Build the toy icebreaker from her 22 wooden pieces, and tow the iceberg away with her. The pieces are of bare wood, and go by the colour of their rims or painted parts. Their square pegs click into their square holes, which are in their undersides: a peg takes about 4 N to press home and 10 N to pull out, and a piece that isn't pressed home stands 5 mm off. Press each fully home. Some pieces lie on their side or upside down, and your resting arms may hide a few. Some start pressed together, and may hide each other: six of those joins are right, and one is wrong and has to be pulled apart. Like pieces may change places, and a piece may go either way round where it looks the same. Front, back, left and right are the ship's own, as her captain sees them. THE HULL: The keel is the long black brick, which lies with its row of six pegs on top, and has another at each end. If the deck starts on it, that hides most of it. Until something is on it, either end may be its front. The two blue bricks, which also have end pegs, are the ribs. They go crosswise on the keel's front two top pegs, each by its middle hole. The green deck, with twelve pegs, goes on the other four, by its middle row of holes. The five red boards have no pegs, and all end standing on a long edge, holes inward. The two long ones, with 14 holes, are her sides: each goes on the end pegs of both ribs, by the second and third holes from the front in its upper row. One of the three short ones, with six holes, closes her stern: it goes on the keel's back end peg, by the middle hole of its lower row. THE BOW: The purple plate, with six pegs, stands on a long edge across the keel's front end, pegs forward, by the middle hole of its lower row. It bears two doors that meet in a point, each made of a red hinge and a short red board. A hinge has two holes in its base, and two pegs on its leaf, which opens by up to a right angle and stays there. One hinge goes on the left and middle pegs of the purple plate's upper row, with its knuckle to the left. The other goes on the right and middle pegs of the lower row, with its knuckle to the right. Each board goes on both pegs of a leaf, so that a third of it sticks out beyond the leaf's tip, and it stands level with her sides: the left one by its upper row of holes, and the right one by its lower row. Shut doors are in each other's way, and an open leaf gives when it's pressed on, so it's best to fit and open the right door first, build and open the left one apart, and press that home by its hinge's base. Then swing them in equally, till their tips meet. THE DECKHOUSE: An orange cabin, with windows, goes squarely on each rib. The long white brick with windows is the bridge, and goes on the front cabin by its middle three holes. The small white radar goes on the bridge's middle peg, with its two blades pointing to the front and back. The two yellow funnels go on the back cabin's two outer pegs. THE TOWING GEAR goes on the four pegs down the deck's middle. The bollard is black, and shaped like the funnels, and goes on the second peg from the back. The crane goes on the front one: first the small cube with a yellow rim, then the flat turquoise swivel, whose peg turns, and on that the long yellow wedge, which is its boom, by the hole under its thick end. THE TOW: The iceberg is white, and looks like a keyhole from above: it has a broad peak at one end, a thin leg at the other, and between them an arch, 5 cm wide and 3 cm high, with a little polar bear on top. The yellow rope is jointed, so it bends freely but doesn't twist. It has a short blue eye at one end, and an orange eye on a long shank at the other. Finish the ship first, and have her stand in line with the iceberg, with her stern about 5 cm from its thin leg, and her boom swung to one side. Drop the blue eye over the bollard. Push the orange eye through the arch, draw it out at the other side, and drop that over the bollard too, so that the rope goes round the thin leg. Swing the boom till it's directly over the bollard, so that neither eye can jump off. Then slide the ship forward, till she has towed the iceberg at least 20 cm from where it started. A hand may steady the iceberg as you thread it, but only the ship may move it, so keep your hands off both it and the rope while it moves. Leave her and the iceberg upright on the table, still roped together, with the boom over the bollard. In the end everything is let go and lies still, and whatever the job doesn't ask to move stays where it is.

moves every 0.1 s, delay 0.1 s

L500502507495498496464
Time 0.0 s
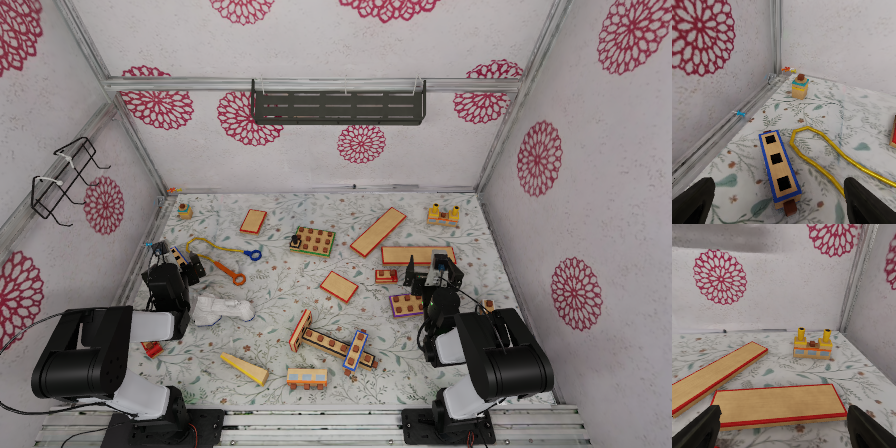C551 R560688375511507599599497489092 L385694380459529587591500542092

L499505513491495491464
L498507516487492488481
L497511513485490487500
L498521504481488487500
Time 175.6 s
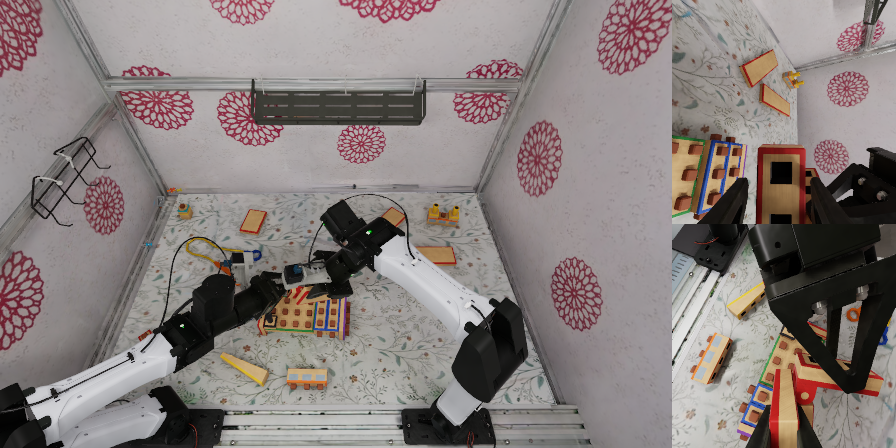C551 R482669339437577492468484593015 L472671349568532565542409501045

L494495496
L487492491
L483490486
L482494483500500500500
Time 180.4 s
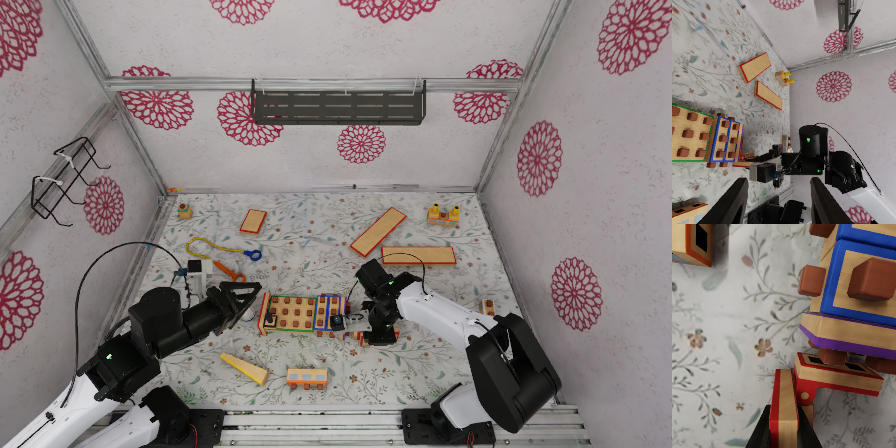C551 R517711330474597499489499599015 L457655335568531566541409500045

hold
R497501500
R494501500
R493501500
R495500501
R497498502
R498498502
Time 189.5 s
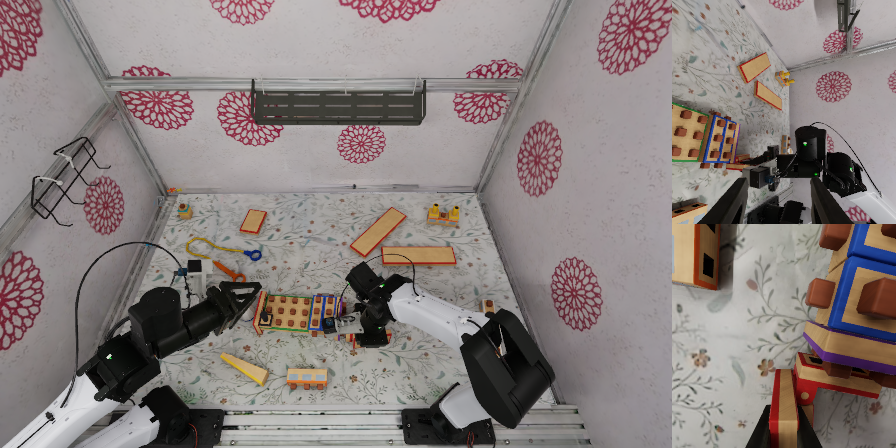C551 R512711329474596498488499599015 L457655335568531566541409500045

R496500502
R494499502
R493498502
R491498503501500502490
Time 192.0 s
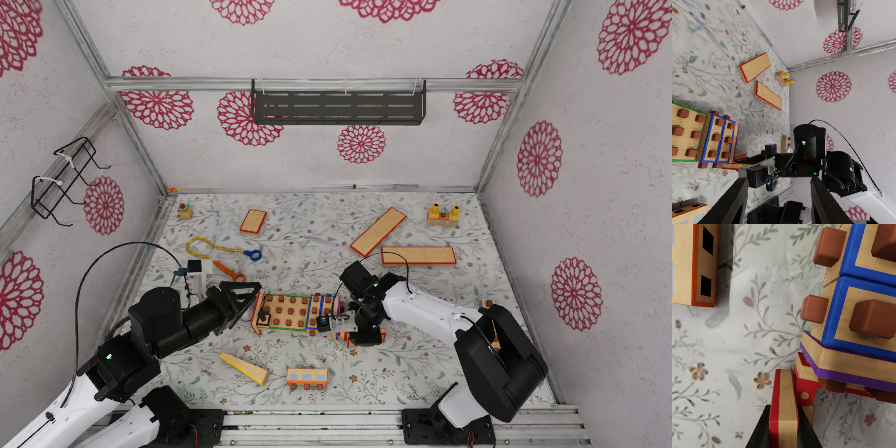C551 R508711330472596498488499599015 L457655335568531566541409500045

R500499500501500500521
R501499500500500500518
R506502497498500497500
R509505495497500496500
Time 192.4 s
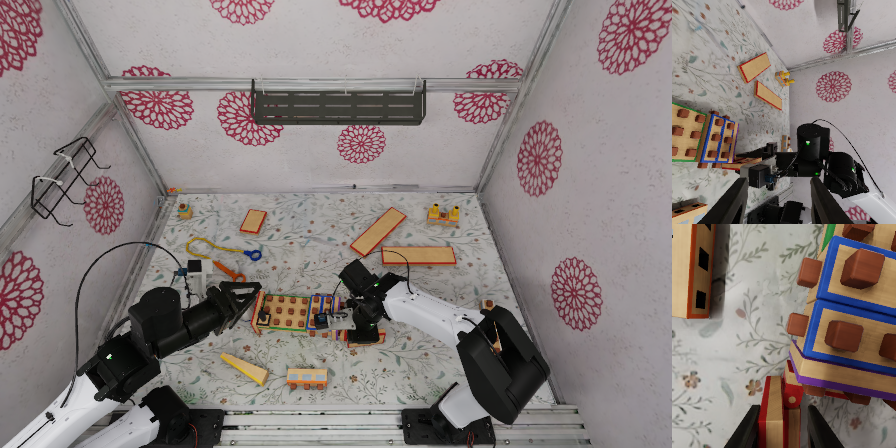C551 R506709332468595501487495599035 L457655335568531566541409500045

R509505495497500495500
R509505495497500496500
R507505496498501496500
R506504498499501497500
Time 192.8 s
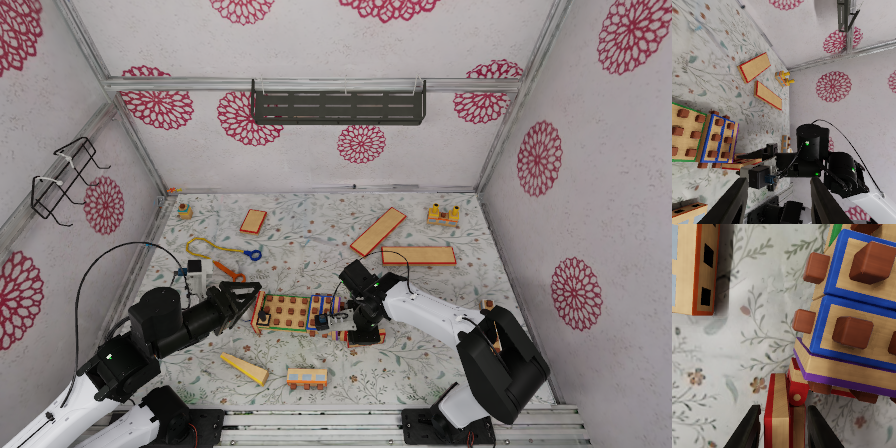C551 R507710330470595499487497599035 L457655335568531566541409500045

R504504499
R504504500
R502503500
R502503499
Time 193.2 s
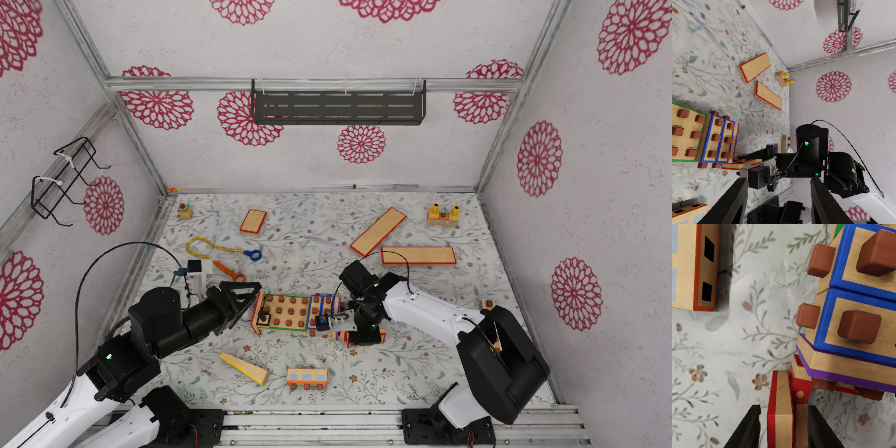C551 R507710330471596499487497599035 L457655335568531566541409500045

R501503499
R501503499
R501503499
R501502499
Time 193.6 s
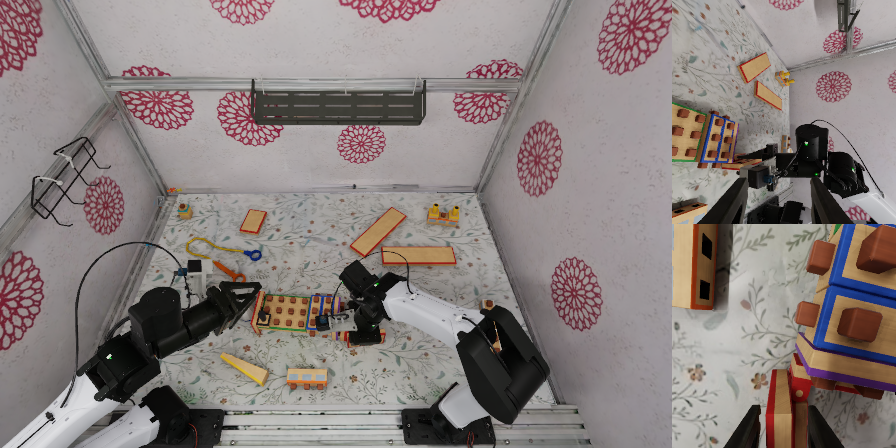C551 R508710330472596499487497599035 L457655335568531566541409500045

hold
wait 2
R503490501
R507481503
R509471502
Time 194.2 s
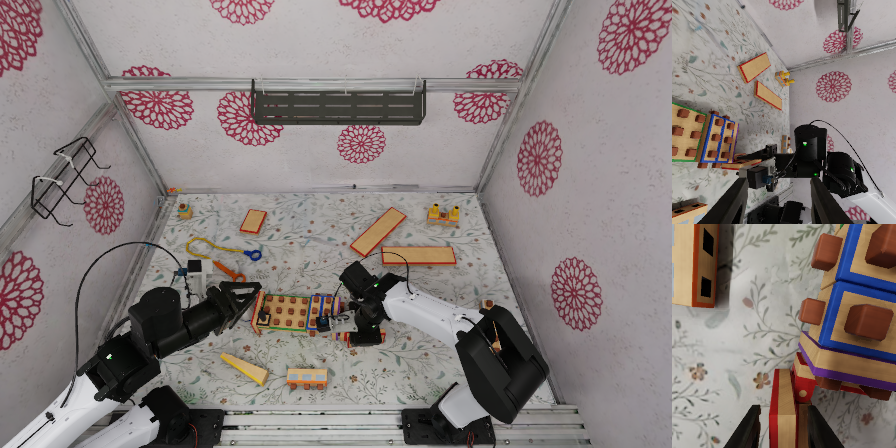C551 R509711329473596497488500599035 L457655335568531566541409500045

R508462504
R503454504501504503500
R500451503499509504500
R497465503496516505500
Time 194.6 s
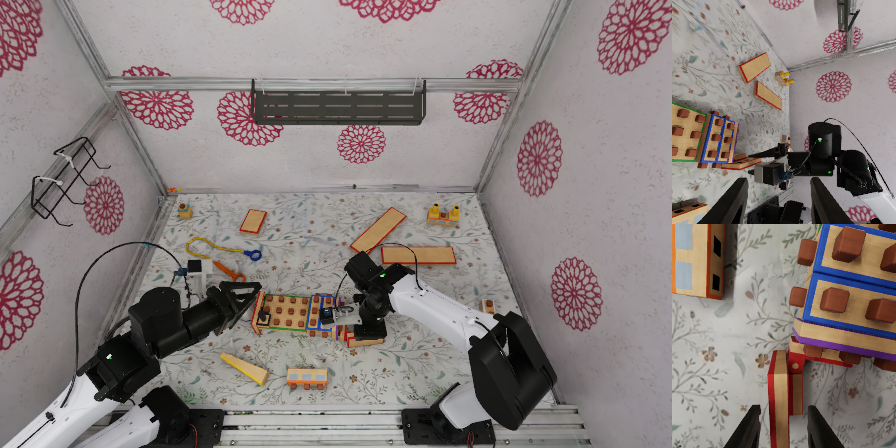C551 R510700332473596499492498600035 L457655335568531566541409500045

R496480502494521505500
R496492501491524506540
R493495504491525507540
R492497506491526508538
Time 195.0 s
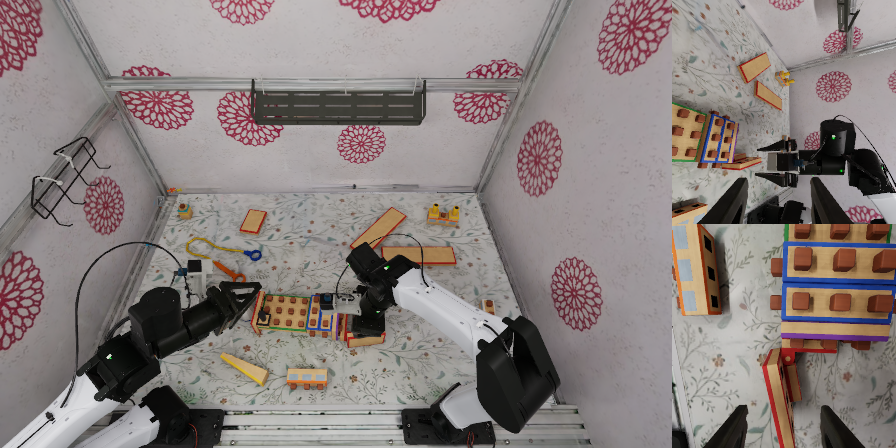C551 R510697333470595499512505599074 L457655335568531566541409500045

R490499507492526509517
R490501508491526509509
R489501509491526509500
R488500510491526509500
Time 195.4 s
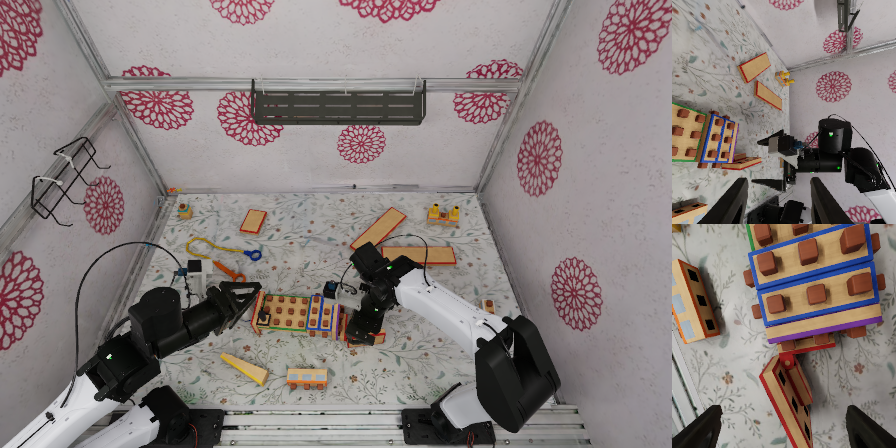C551 R510698334466594499533513593090 L457655335568531566541409500045

R488500509491526509500
R489500510491526509500
R489500510491526510500
R489500511490526510500
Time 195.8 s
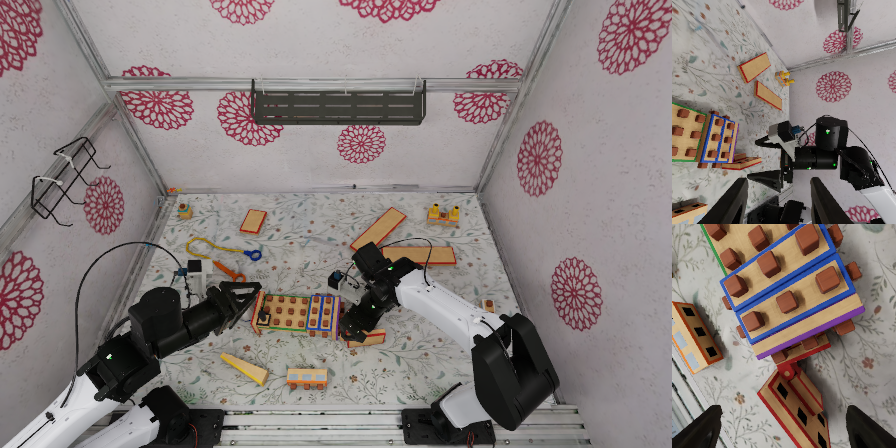C551 R508700335461592500557524579090 L457655335568531566541409500045

R489500511490525510500
R489499512490525510500
R489499512490525510500
R490498511490524510500
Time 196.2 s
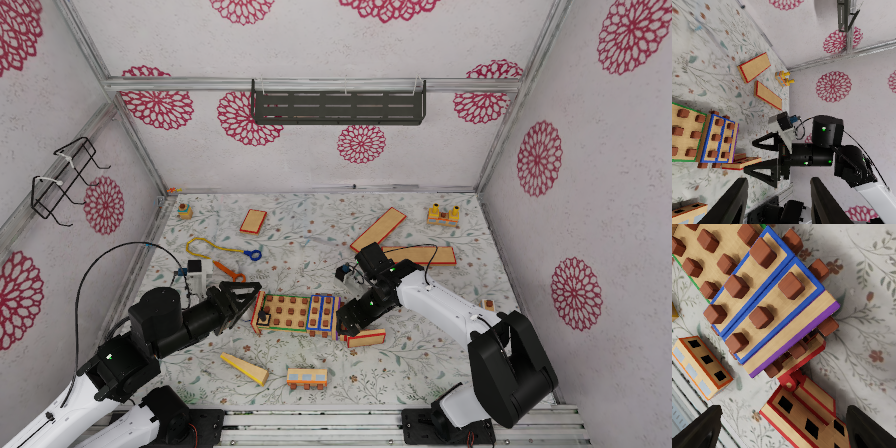C551 R507702337456590500572535559090 L457655335568531566541409500045

R490498512490524510500
R490498512489524510500
R490498512489524510500
R490498512489524510500
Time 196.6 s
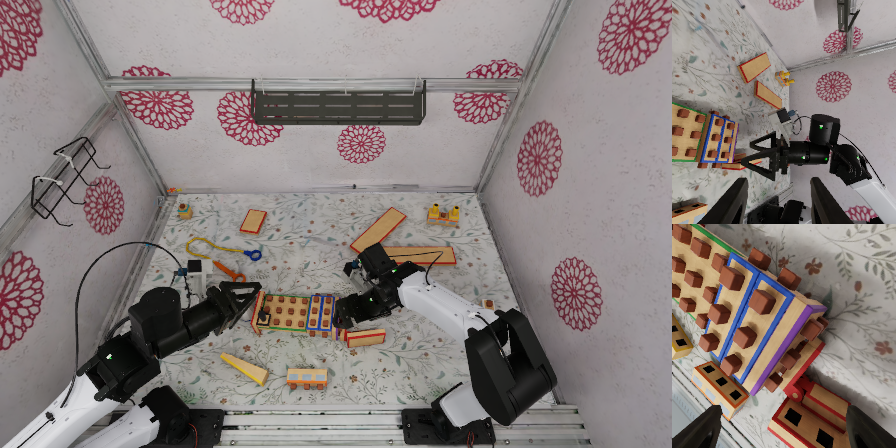C551 R506703339451587501581544539090 L457655335568531566541409500045

R491497512489523510500
R491497512488523511500
R492497512488523511500
R490499510491518509500
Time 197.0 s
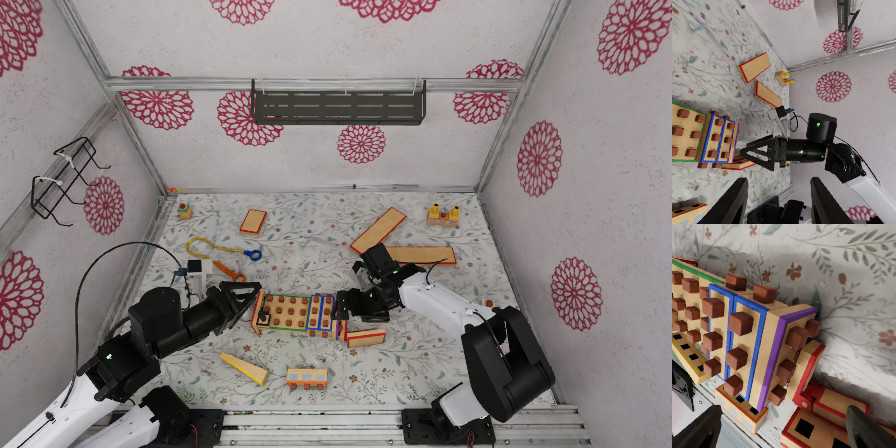C551 R505704341446584502584554510090 L457655335568531566541409500045

R488500509494512507500
R486500508497508506500
R487501507499506506500
R488501507500505506500
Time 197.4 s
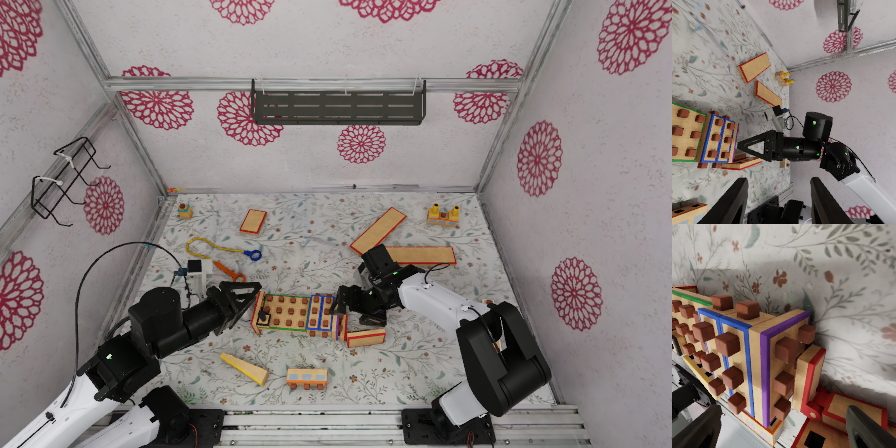C551 R503706342444583503582556495090 L457655335568531566541409500045

R487501506500504505500
R486499505501502505500
R488497505501501504500
R491496504502500504500
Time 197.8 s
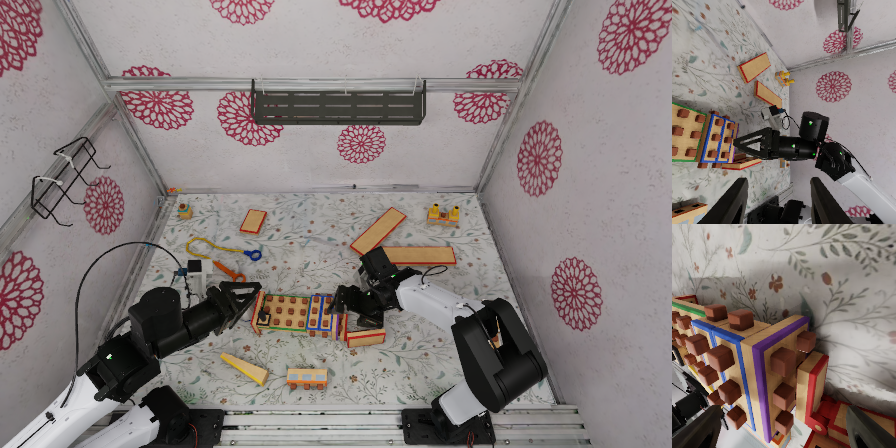C551 R502708343443582503581557491090 L457655335568531566541409500045

R492495504502499504500
R492495503503499503500
R493495503503499503500
R494495503502499503500
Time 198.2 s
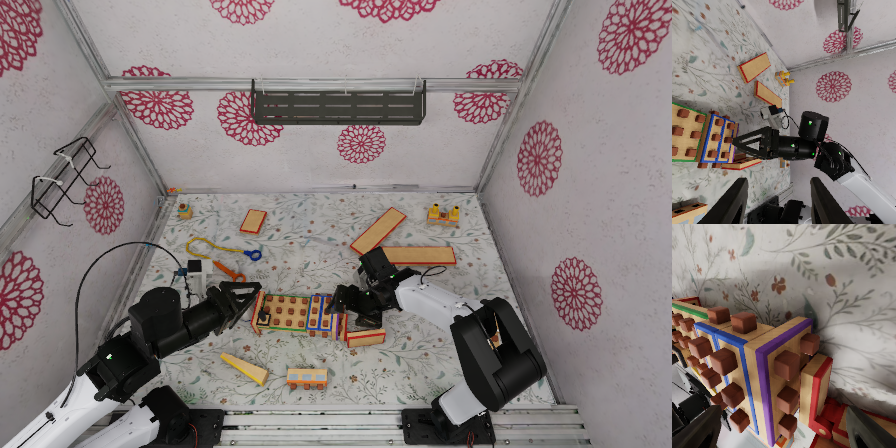C551 R501707343441581504580559491090 L457655335568531566541409500045

R496497502
R498498501
R499498501
hold
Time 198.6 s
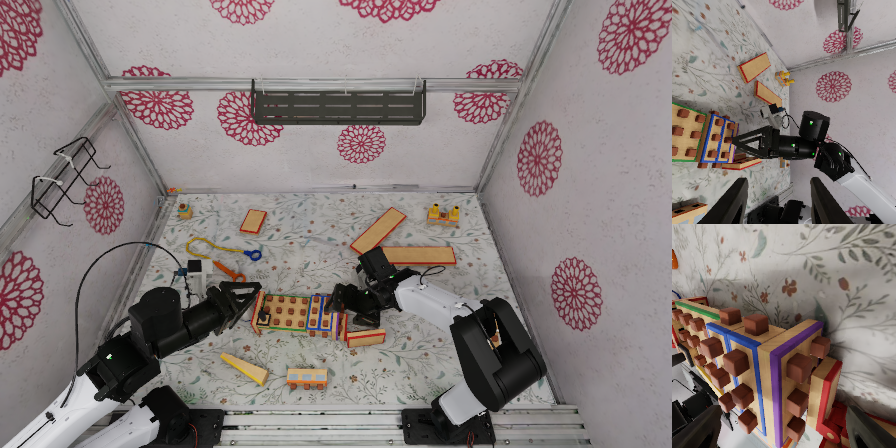C551 R500707343440580504579560492090 L457655335568531566541409500045

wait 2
R498503501
R495506501
R494508501
R493509500
R494509501
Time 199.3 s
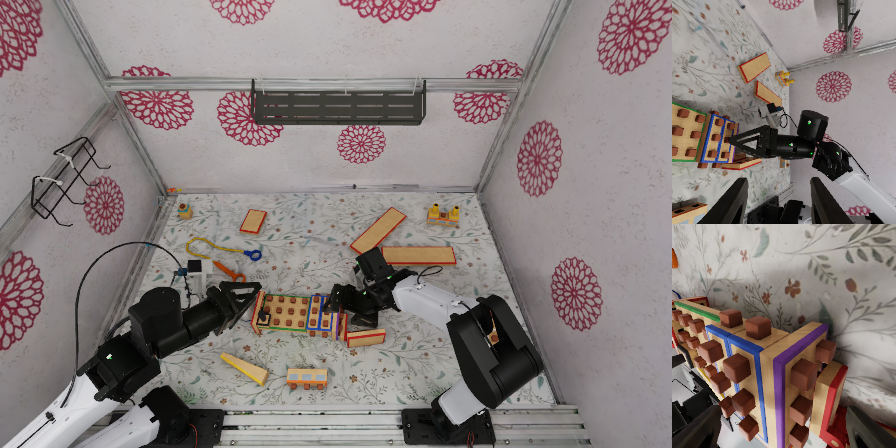C551 R498708344439579504579561492090 L457655335568531566541409500045

R495510501
R496510501
R498508501
R500506501
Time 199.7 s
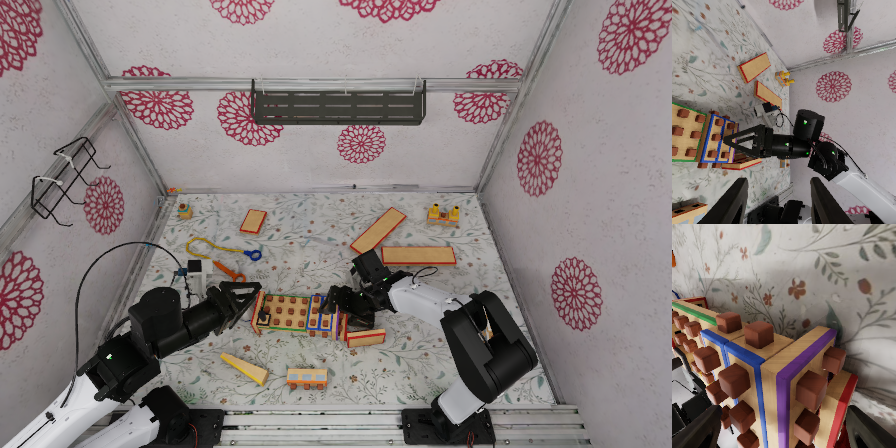C551 R496710344439579504579561492090 L457655335568531566541409500045

R501504501
R501504501
R501504501
R501504501
R501504501
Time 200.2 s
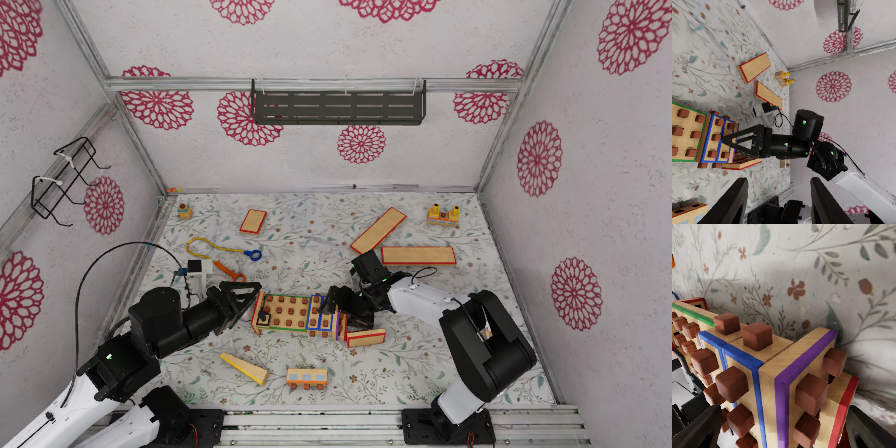C551 R496710344439579504579561492090 L457655335568531566541409500045

R501503501
hold
hold
R501500499500500499493
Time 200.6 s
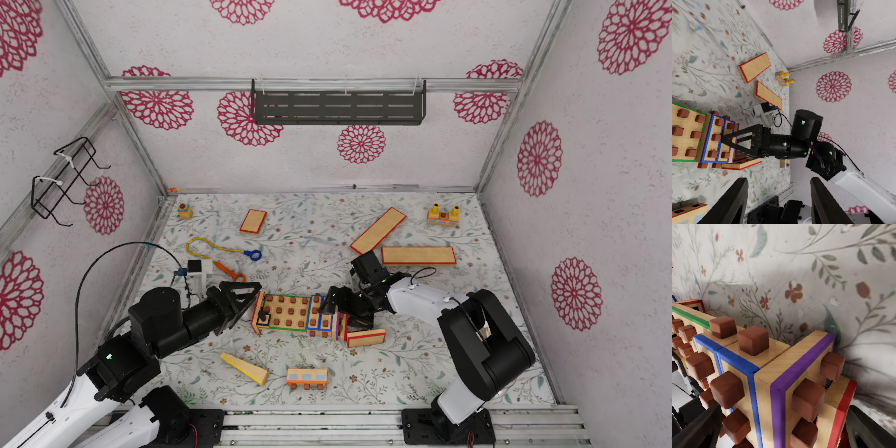C551 R496711344439579505579561492090 L457655335568531566541409500045

R501500499500500500493
R500500499500500500486
R499499499500499501486
R499498499500499501486
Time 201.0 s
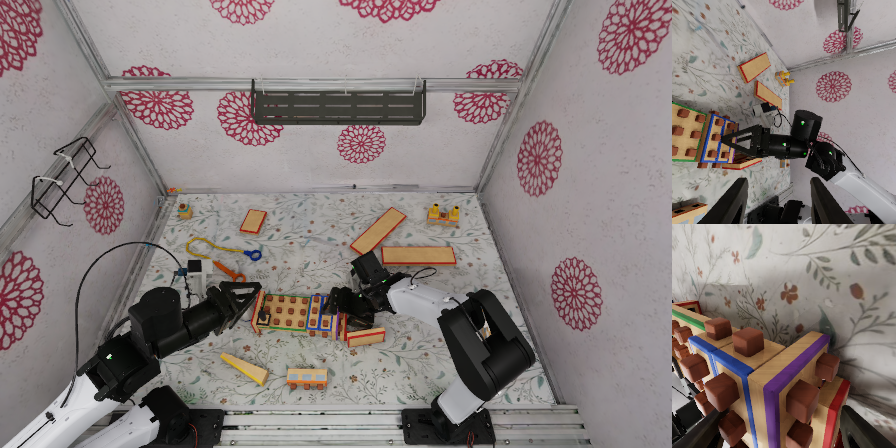C551 R496711344440580505579560492078 L457655335568531566541409500045

R500499499500499500486
R501500499500499499486
R501500499500499499493
R501500499500499499493
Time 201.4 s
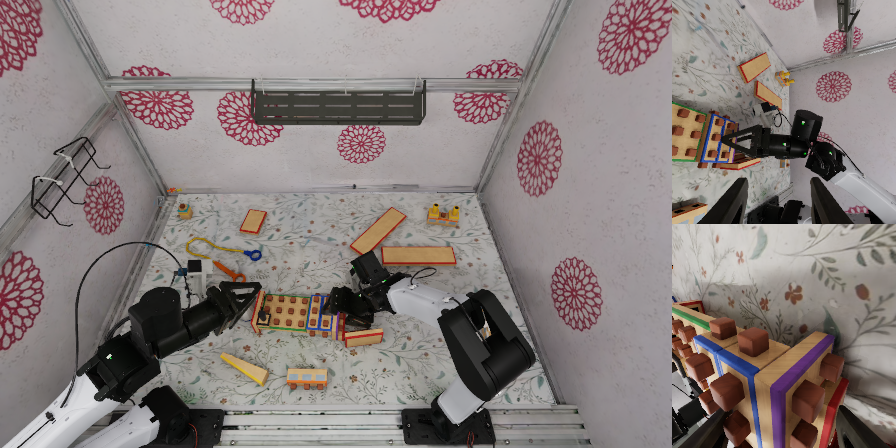C551 R496711344439579505579561492075 L457655335568531566541409500045

R501500499500499500493
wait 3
R508499500500500499490
R515499502
R518499502
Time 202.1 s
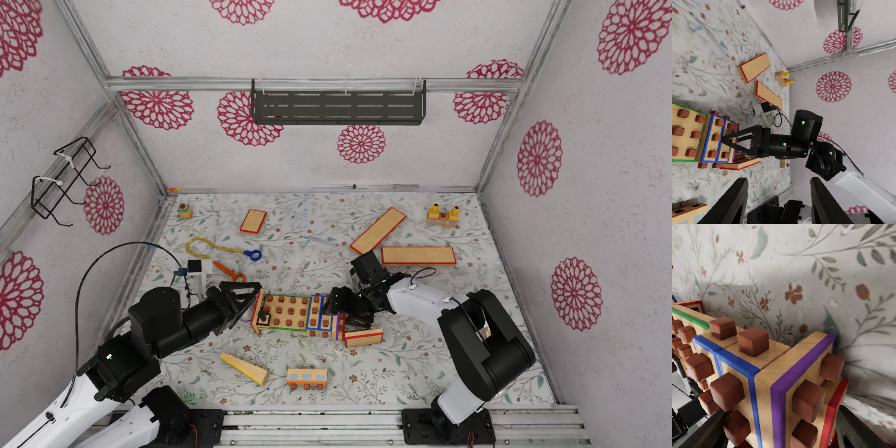C551 R496711344440580505579561493075 L457655335568531566541409500045

R521499502
R522500503
R521501503
R517501502
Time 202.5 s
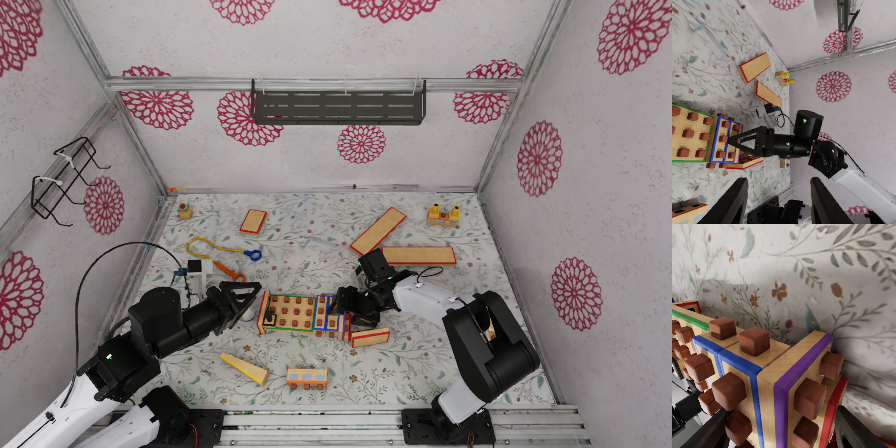C551 R501710344440580503580560493073 L457655335568531566541409500045

R515501502501500499490
R514501502
R515501502
R514501503
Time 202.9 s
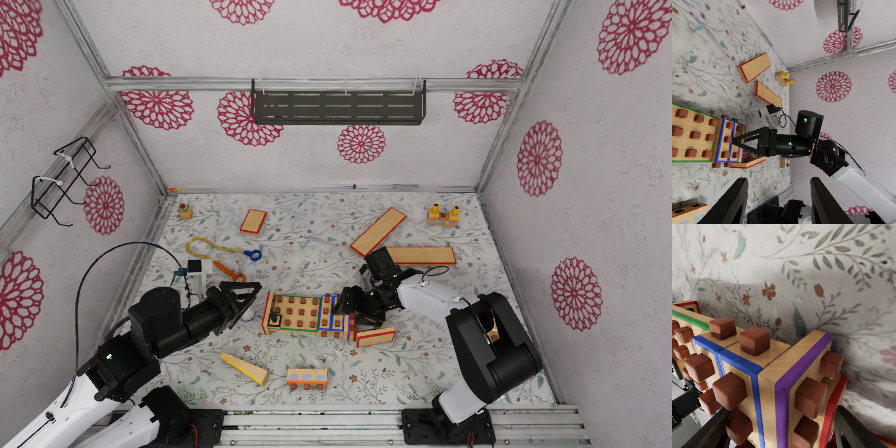C551 R504710344441580503580560494073 L457655335568531566541409500045

R510502502500501500490
R505503501501501501490
R504503501
R504503501
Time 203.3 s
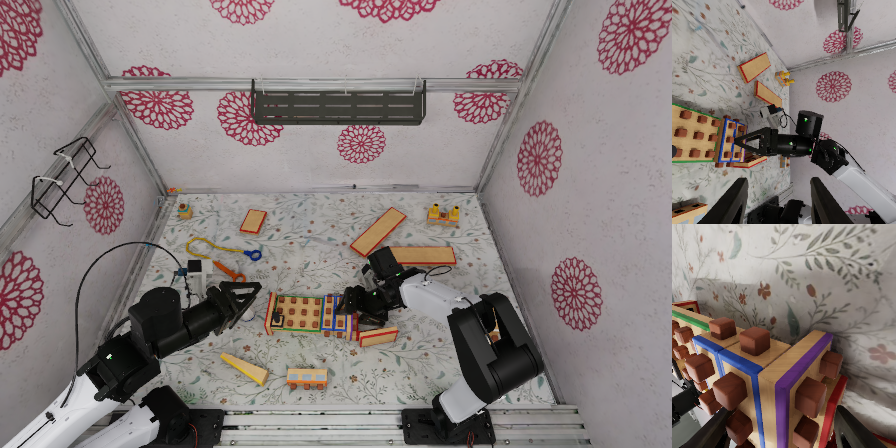C551 R505710344441580502580559495073 L457655335568531566541409500045

R504503501
R504502501
R504503501
R504503502
R504503502
R504503502
R504503502
R504503502
R504503502
R504503502
R504503502
R504503502500501501514 L501497515502499507540
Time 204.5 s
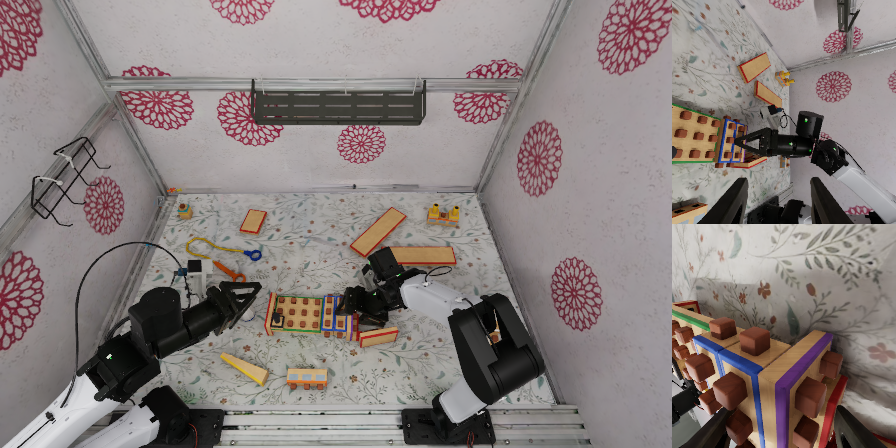C551 R505710344440580502580560495073 L457655335568531566541409500045

R504503502500501501511 L502494529504498513540
R503502502500501500507 L502492527504498512523
R500500503 L502488530506500514500
R500500503 L499487533507500515500
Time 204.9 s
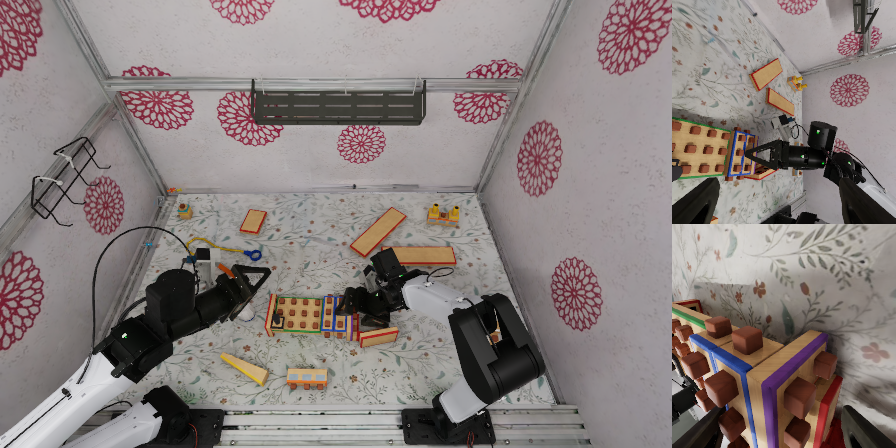C551 R506711344440580502580560495084 L459658343563540566552415502087

R500500503 L498484529507499513500
R500500503 L499491532506500515500
R500500503 L498498534504501517500
R500500503 L496494532505500515500
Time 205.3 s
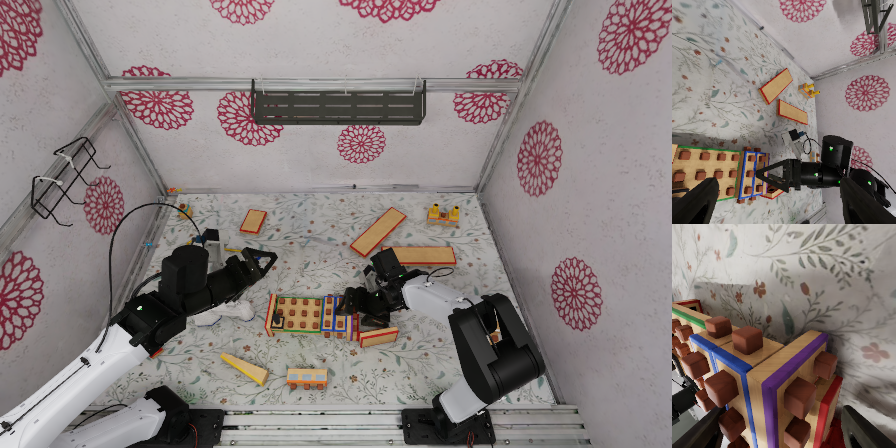C551 R506711344440580502580560495084 L459657354556547568564423500087

R504493502 L495495535505501515500
R509486502 L495499536504501516500
R511482501 L494500536503501516500
R513478499 L494503537503502516500
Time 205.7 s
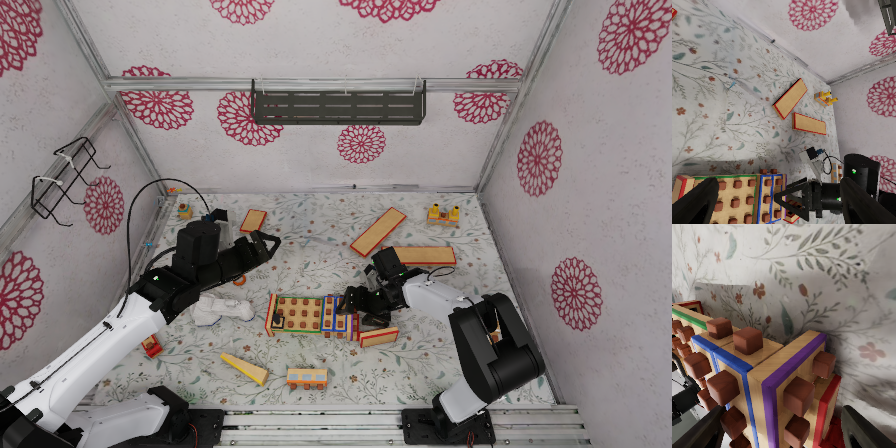C551 R507710345440580502579560494083 L458658366549553569574433499087

R513475497 L491506537502502517500
R511475495 L490506537502502516500
R509468491502497500500 L490509537501502516500
R508462487502497501500 L489512536501503516500
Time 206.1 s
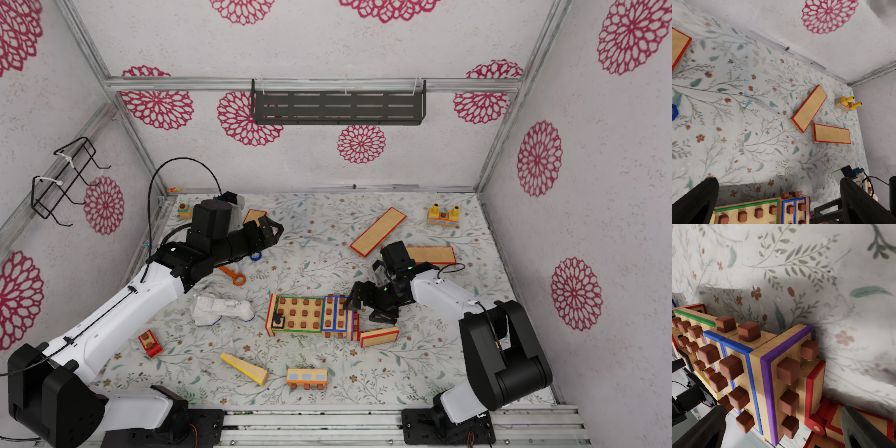C551 R512705345441581503581559492083 L457662378543560568583444497087

R509457484502497501500 L488513537501503516500
R513462477 L486516538500503516500
R517470470 L485518537499503516500
R519476464 L484518536499503515500
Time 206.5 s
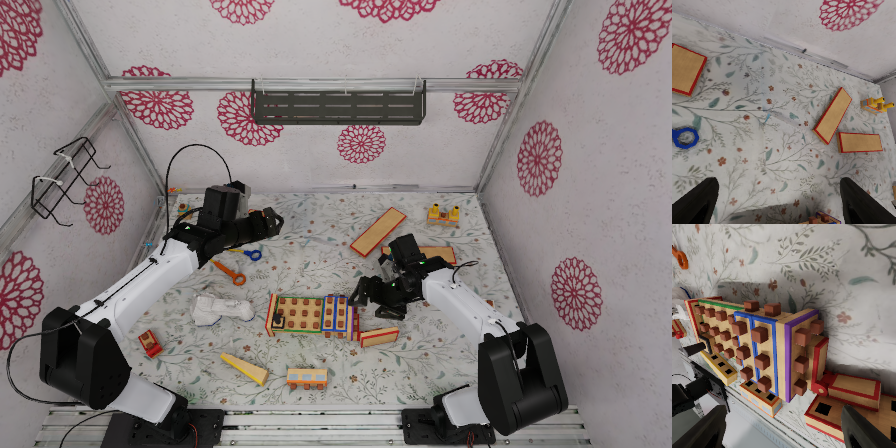C551 R516694341441581506581559494083 L453668391536566566590456496087

R513485470498497501500 L488512524500503512500
R506493477497497501500 L487513523499503511500
R501499483496497501500 L486515525499504512500
R499500487497497502500 L483520532498504513500
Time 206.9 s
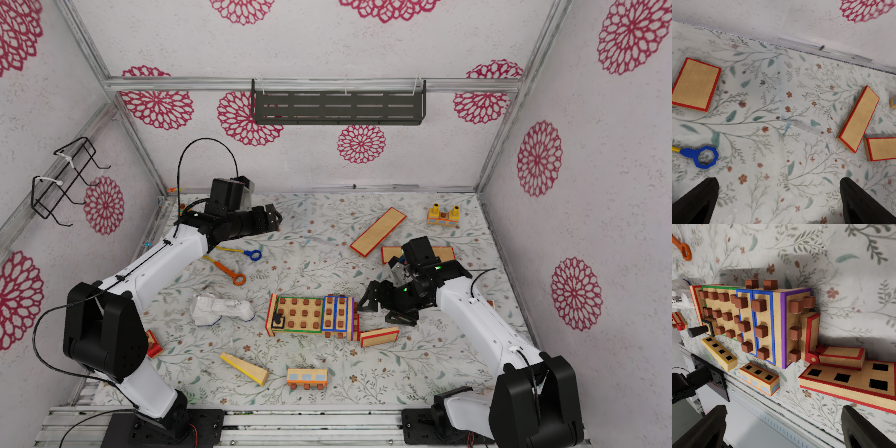C551 R520691336442581505581558494083 L450674399531570565593465493087

R498499490498498502500 L485518523498503510500
R498499491499498502500 L484520520497503510500
R498497493 L484520521497503510500
R498496495 L482522528498504511500
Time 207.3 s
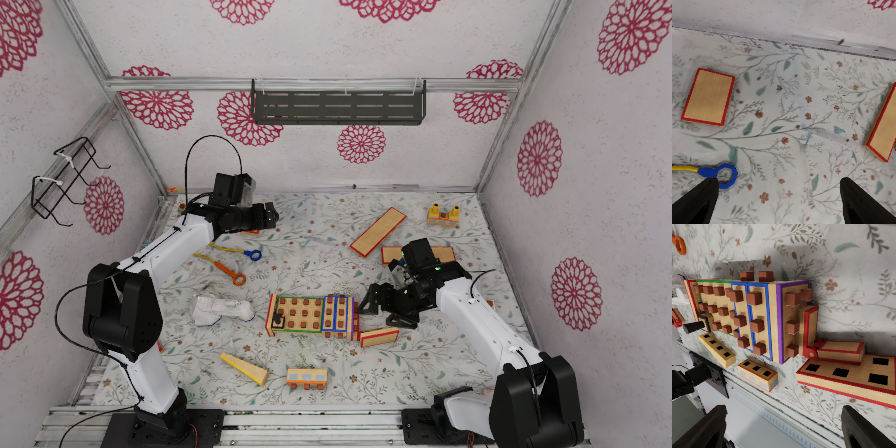C551 R520691335442581504581558494083 L446681407526574562596473492087

R498497498 L485519520497503509500
R499499499 L483523517496503510500
L482523518496504510500
L480527523497504511500
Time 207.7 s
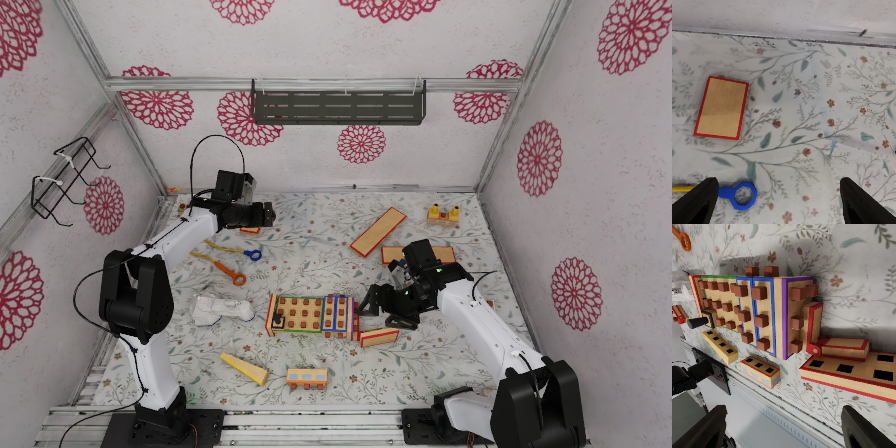C551 R519690334441580503580559495083 L441688414522577559597481489087

L482523516497503509500
L481527514496503509500
L481526515496504509500
L480527519496505509500
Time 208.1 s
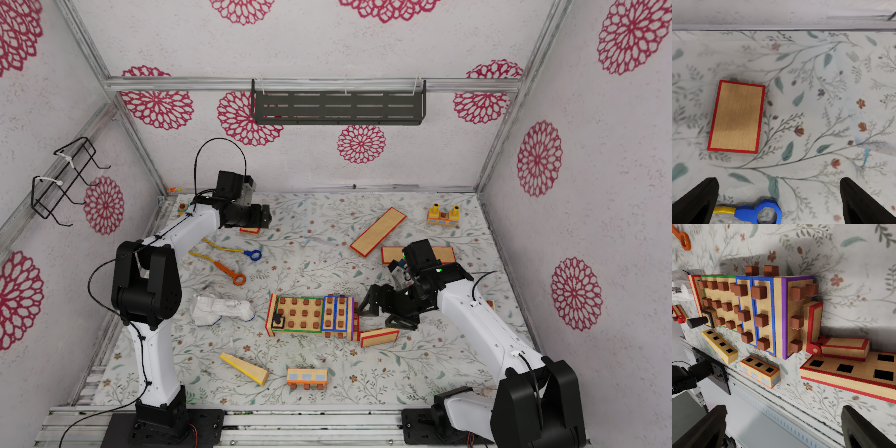C551 R519690334441580503580559495083 L436696418518580557598487487087

L482525514496504508500
L483523509495503507500
L486519506496503506500
L488516507497503505500
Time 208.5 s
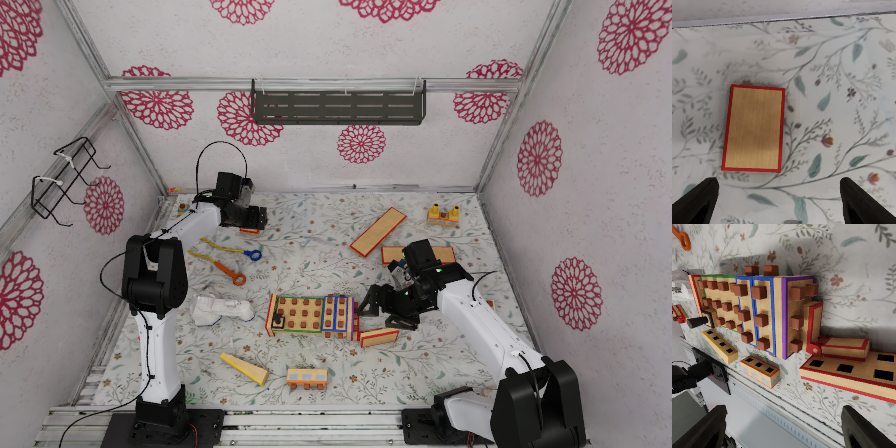C551 R519690334441580503580559495083 L431704424515583554598493484087

L488516506496502505500
L489515505496502505500
L491512504497502504500
L492511502497502504500
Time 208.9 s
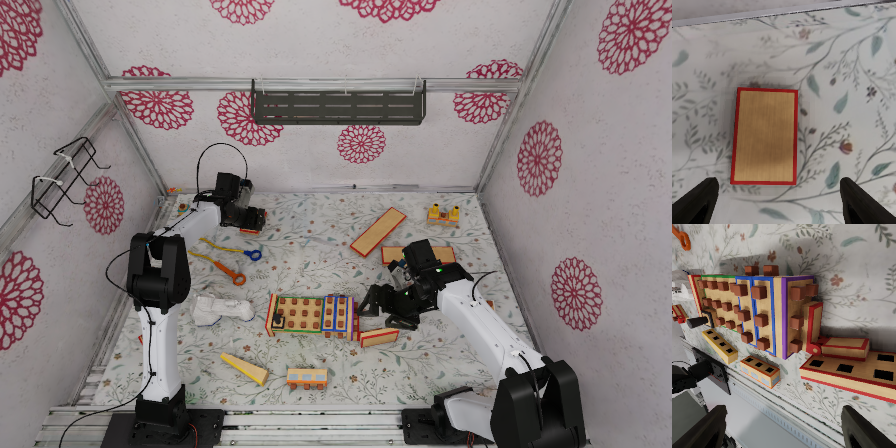C551 R519690334441580503580559495083 L429708425513584552598495482087

L492511502497501503500
L492511503497501503500
L492512503497501503500
L493509501497500503500
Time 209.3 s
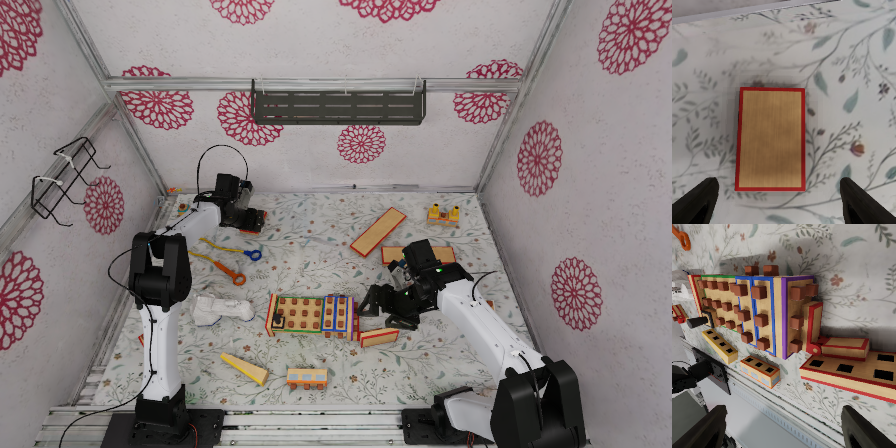C551 R519690334441580503580559495083 L427711426513585551598497481087

L495506500497500502500
L496504499497500502500
L497504500
L497505499
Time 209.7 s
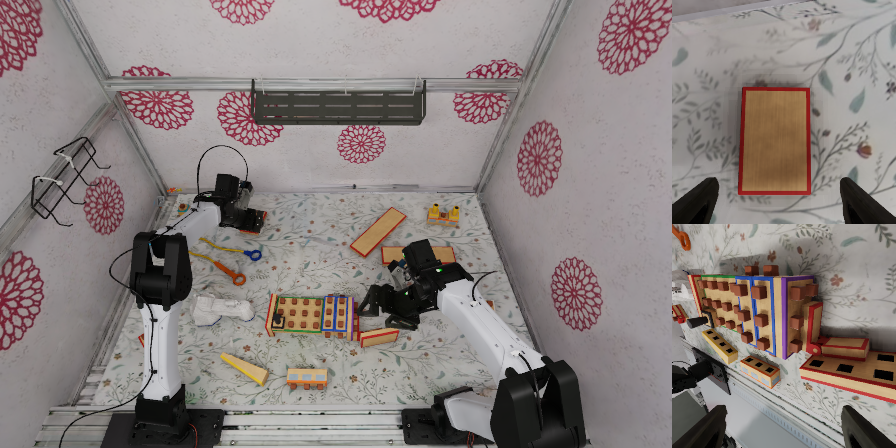C551 R519690334441580503580559495083 L427711427512585551598498480087

L497506499
L497505498
L497503498
L498501499
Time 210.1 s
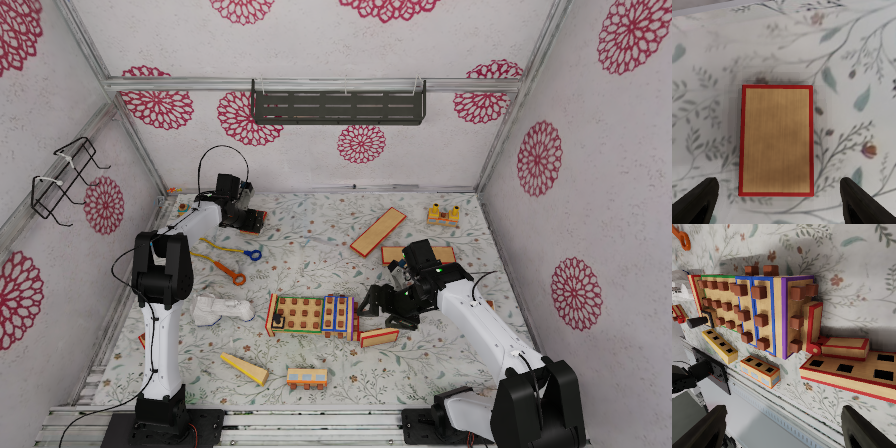C551 R519690334441580503580559495083 L426712426511586549598498480087

hold
L500498501
hold
hold
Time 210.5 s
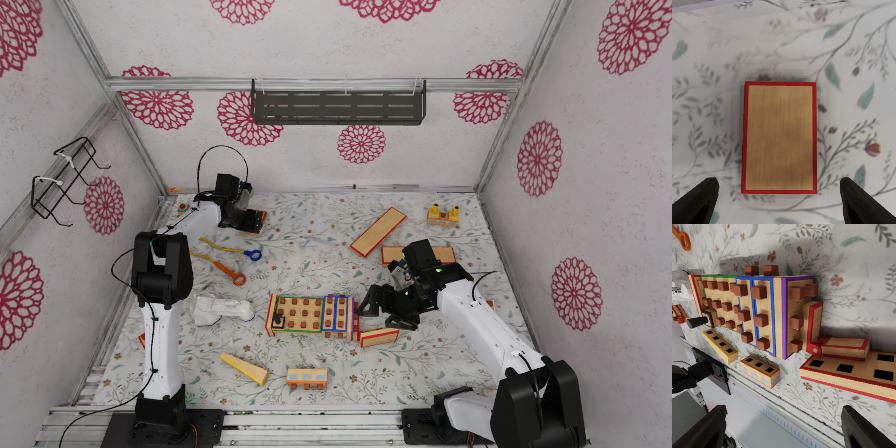C551 R519690334441580503580559495083 L426712426511587549598499481087

L501506505
L502511508
L502514509
L502514507
L502509507
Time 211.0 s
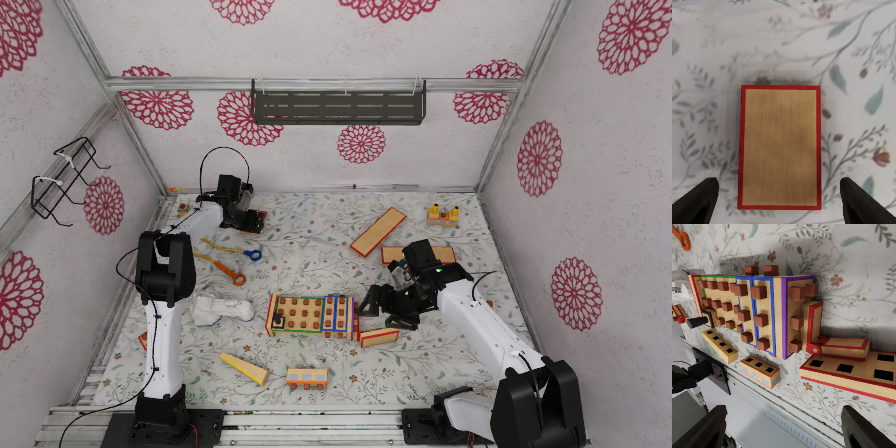C551 R519690334441580503580559495083 L426716428511587548598499481087

L503505508
L504503509503501499500
L505504509503501499500
L506505509
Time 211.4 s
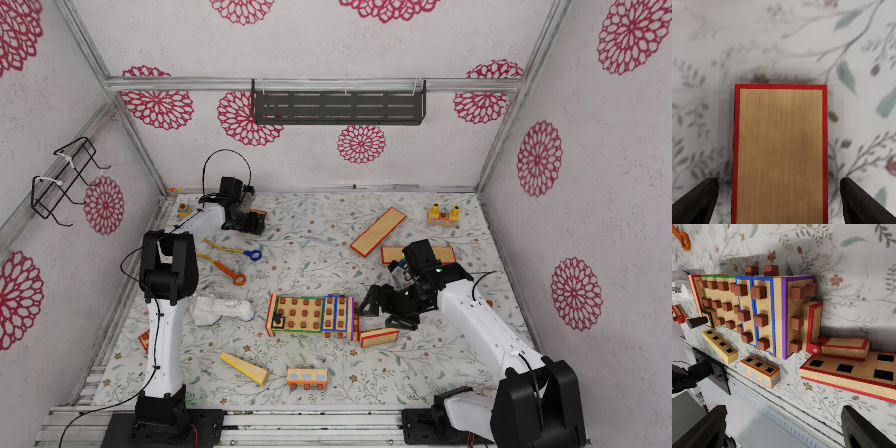C551 R519690334441580503580559495083 L426719429510588547598499481087

L505503508
L505500507
L505499505
L505499504
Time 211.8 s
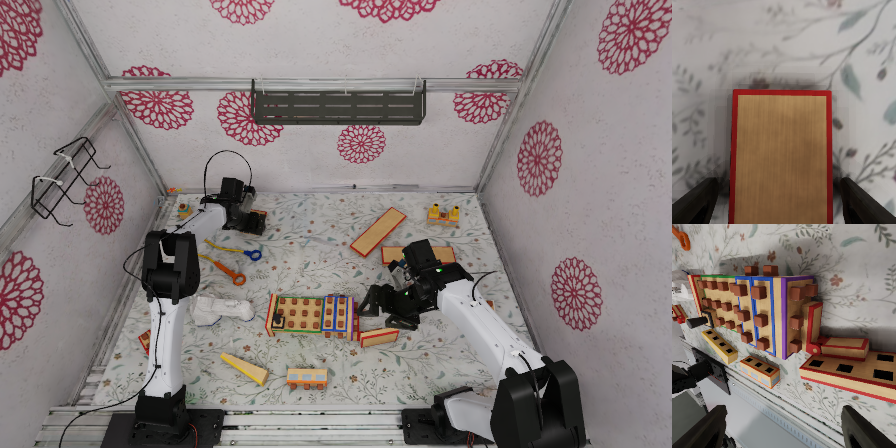C551 R520690334441581503580559495083 L426720430510587547598499481087

L505499504
L505499503
L505499503
L504499502
L502500501
